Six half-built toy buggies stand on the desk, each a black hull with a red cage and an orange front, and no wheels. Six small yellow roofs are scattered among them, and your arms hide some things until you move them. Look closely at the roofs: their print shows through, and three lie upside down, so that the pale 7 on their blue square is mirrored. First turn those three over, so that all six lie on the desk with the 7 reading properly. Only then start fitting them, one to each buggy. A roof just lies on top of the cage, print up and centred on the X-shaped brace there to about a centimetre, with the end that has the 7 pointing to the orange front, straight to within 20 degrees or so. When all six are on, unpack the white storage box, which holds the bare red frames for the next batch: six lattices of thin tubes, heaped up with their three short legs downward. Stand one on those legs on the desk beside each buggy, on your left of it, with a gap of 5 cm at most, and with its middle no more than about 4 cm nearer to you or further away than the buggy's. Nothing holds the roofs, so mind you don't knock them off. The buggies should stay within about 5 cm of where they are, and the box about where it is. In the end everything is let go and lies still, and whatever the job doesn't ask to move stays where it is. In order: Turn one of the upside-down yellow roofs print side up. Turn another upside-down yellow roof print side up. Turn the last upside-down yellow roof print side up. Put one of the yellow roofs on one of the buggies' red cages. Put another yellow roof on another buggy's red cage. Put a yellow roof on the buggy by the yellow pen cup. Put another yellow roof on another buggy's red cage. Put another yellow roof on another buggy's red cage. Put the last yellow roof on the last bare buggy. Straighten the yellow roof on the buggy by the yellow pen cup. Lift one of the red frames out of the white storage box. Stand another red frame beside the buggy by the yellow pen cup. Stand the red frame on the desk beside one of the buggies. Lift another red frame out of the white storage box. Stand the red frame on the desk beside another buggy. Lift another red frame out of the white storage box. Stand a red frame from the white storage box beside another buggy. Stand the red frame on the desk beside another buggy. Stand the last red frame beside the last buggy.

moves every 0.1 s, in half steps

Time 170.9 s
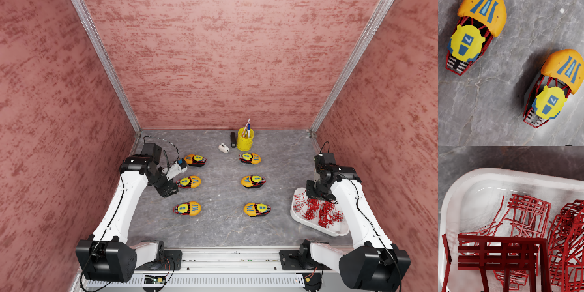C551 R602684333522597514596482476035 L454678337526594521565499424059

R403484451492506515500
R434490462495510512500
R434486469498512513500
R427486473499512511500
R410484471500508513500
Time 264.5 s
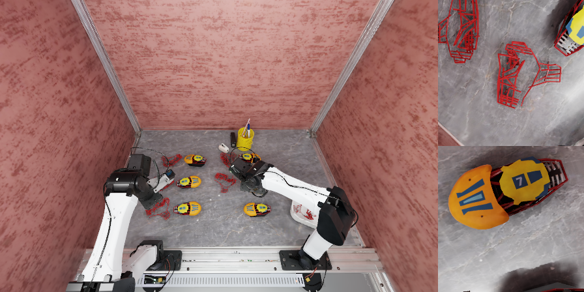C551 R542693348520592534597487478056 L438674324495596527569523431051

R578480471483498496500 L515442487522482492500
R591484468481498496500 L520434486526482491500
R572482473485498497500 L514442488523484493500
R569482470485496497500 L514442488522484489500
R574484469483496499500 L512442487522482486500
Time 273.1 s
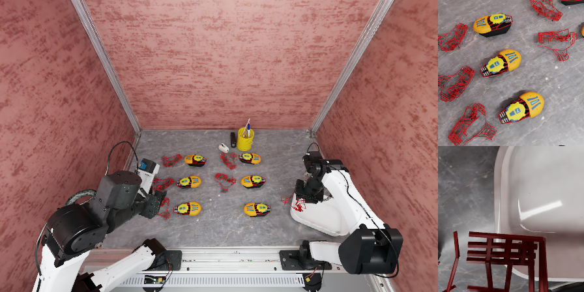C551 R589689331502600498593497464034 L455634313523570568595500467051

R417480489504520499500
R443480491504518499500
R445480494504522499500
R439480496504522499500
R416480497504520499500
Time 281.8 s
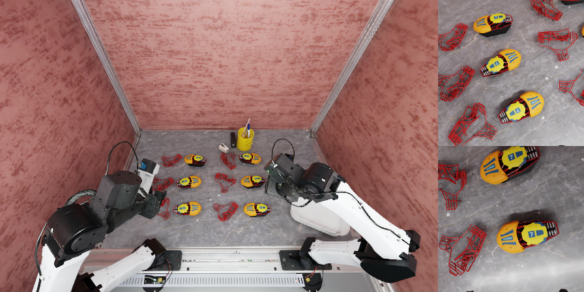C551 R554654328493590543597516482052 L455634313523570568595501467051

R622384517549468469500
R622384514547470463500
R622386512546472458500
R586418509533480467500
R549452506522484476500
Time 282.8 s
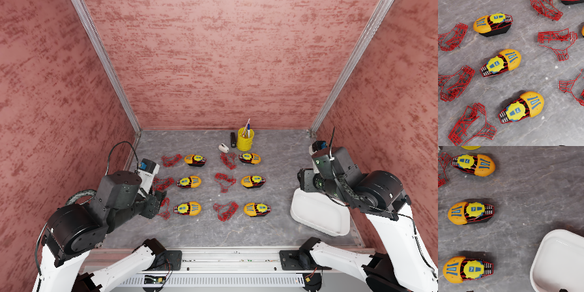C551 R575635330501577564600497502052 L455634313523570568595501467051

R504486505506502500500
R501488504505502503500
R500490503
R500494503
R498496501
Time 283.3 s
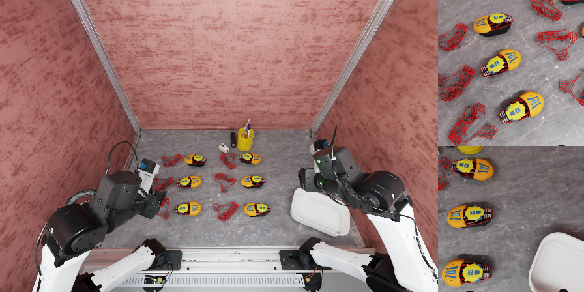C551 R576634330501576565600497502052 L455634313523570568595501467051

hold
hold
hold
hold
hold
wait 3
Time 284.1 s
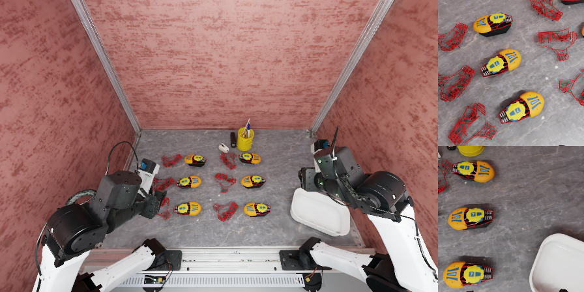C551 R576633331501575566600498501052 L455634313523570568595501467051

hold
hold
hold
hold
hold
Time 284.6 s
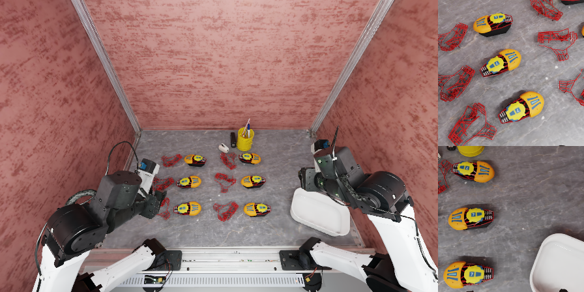C551 R576633331501575566600498501052 L455634313523570568595501467051

hold
hold
hold
hold
hold
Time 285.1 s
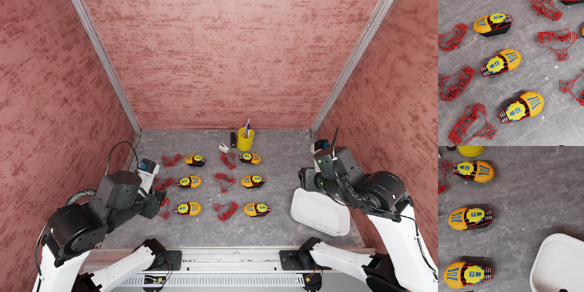C551 R576633331501575566600498501052 L455634313523570568595501467051

done
